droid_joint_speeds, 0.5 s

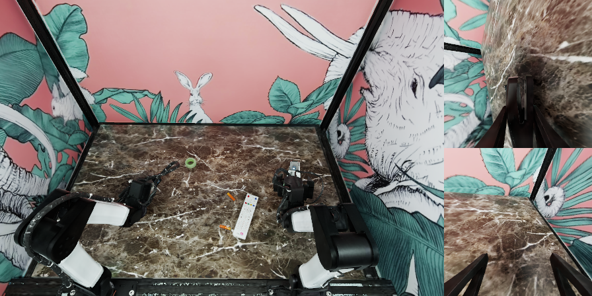R joints 5 90 21 45 23 -2, 376 -340 91, 86 -33 -38, -28 -94 20, 93. L joints -19 95 28 19 -39 36, 344 288 33, 69 40 -60, -33 -57 -76, 36. Camera -122 -56 882, 63 0 -77, 0 -100 1

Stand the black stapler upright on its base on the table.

[0.00, 0.00, 0.00, 0.00, 0.00, 0.00, 0.00, -0.13, 0.36, -0.09, 0.63, -0.28, 0.22, 0.65]
